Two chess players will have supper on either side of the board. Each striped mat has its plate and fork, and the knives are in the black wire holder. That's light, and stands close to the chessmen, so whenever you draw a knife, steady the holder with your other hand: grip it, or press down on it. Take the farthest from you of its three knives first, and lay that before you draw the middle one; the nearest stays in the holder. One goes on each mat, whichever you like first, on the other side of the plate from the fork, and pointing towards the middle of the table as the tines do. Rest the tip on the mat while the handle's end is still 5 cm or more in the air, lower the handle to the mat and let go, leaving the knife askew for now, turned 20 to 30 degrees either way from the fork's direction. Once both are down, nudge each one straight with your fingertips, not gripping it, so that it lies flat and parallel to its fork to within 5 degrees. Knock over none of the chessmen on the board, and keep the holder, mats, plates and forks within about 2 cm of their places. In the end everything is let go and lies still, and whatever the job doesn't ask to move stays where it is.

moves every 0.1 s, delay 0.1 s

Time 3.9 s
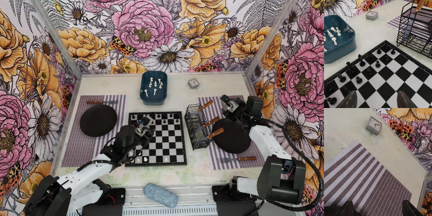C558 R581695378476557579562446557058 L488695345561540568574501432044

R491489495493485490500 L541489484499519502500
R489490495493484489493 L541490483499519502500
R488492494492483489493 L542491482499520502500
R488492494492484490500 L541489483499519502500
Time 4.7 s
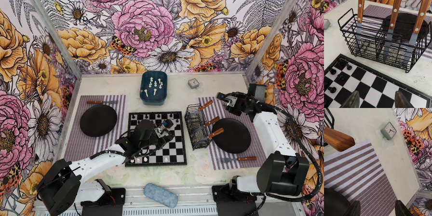C558 R577687379470570565530442576043 L514691335580547539544499410041

R488493491491484488500 L542490479498521502500
R489493492491485489500 L540490480499520501500
R488492491490484487495 L536491481499518501500
R487490491489482485495 L531492481499517501500
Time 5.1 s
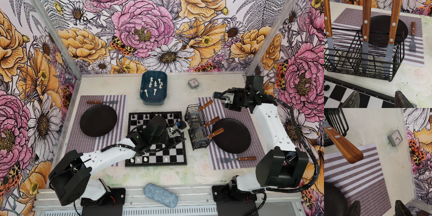C558 R573683379469576557512443582041 L527689331584549523528496404041

R484489492488480483500 L521494486499512501500
R485491490488481483500 L512494490500508500500
R490497487489486486500 L505496494500505500500
R493501485489488488500 L504496496501504500500
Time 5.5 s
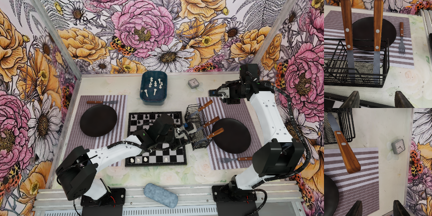C558 R567678381471583548488447584039 L531689328585550515521495402041

R495501486489490489500 L504495497501504499500
R494499489491490490500 L505494498501503499500
R494498490492491491500 L504494498501503499500
R496500488492493492500 L503496499
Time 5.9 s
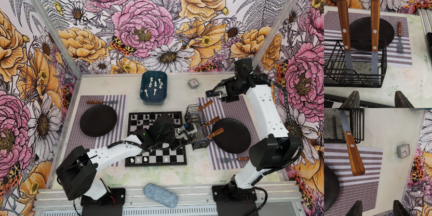C558 R564677380474588541475453585039 L532688328586549514518495402041

R496499490492493493500 L501499498
R496500490492493493500
R495500491493493493500
R497501490493495494500
